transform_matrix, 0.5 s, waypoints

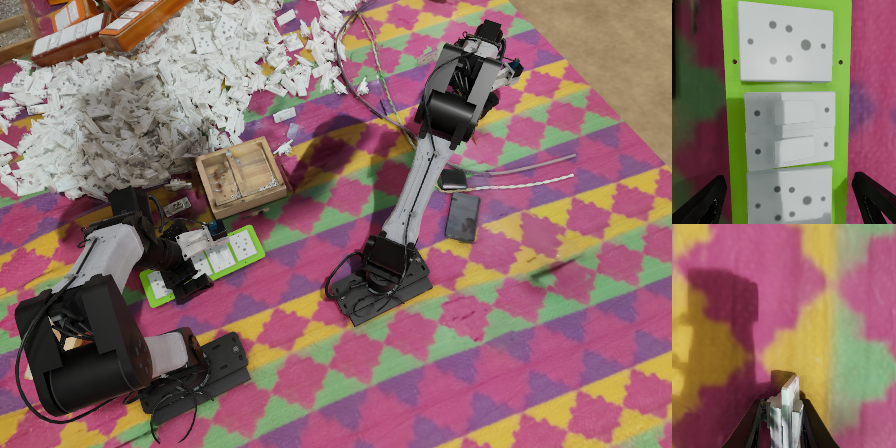R 274 -626 16, -2 -40 -92, -100 3 1, 30. L 190 118 31, 3 -35 -94, -100 -2 -2, 93. Camera -197 4 864, 38 -19 -91, -45 -90 1
right matrix: -0.028 -0.999 -0.023 0.274 -0.917 0.035 -0.397 -0.626 0.397 0.010 -0.918 0.016; gripper: 0.030
left matrix: 0.009 -1.000 0.027 0.190 -0.938 -0.018 -0.346 0.118 0.346 -0.022 -0.938 0.031; gripper: 0.093

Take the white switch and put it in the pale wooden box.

right matrix: -0.028 -0.997 0.078 0.273 -0.912 -0.007 -0.410 -0.596 0.409 -0.082 -0.909 0.095; gripper: 0.015
left matrix: 0.197 -0.980 0.020 0.197 -0.899 -0.189 -0.396 0.110 0.392 0.060 -0.918 0.112; gripper: 0.095
